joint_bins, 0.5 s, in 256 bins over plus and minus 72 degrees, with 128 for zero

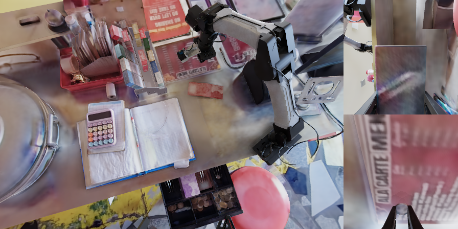R joints 1 136 115 -69 1 -70, 462 -398 180, 1 -1 -100, 94 -34 1, 18. L joints -126 175 88 74 -84 77, -124 -61 31, 75 -67 -2, -2 1 -100, 60. Camera 154 4 910, 24 -18 -95, -62 -79 -1

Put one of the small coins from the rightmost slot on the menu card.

128 129 126 130 128 128 91 128 128 128 128 128 128 148
